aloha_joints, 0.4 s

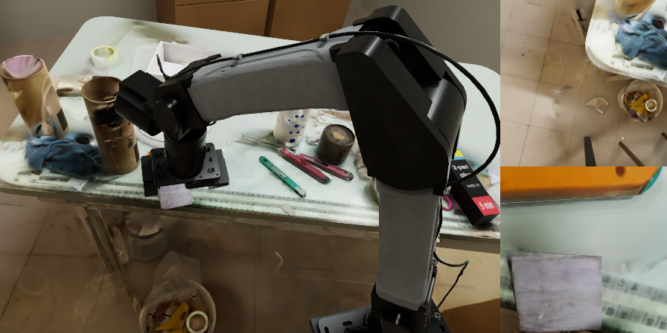R joints 45 112 79 -49 8 44, 292 -37 43, 19 0 -98, 2 -100 0, 87. L joints 12 76 99 -85 7 11, 273 335 315, 47 -2 -88, -2 -100 1, 92. Camera -87 -5 555, 61 -24 -76, -23 -97 11
[0.204, 1.335, 1.721, -1.478, 0.118, 0.189, 1.00, 0.789, 1.963, 1.379, -0.847, 0.137, 0.762, 0.95]

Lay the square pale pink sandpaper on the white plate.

[0.204, 1.335, 1.721, -1.478, 0.118, 0.189, 1.00, 0.824, 1.994, 1.460, -0.883, 0.154, 0.811, 0.95]
